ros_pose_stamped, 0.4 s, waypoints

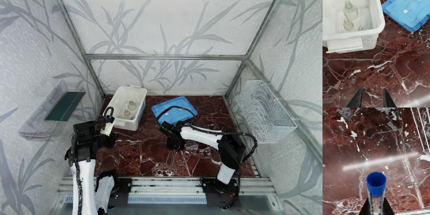R 189 -49 76, -2 1 -100, -22 -97 0, 14. L 196 283 252, 67 -24 -70, -34 -94 -1, 26. Camera -144 33 884, 64 0 -77, 0 -100 0
right_pose: {position: {x: 0.1890, y: -0.0490, z: 0.0759}, orientation: {x: -0.994, y: 0.112, z: 0.010, w: 0.003}}
right_gripper: {position: 0.0145}
left_pose: {position: {x: 0.1960, y: 0.2834, z: 0.2516}, orientation: {x: 0.909, y: -0.163, z: 0.379, w: 0.062}}
left_gripper: {position: 0.0264}

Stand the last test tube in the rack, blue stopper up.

right_pose: {position: {x: 0.2026, y: -0.0699, z: 0.1227}, orientation: {x: -0.972, y: 0.132, z: -0.192, w: -0.008}}
right_gripper: {position: 0.0111}
left_pose: {position: {x: 0.1959, y: 0.2834, z: 0.2516}, orientation: {x: 0.909, y: -0.163, z: 0.379, w: 0.062}}
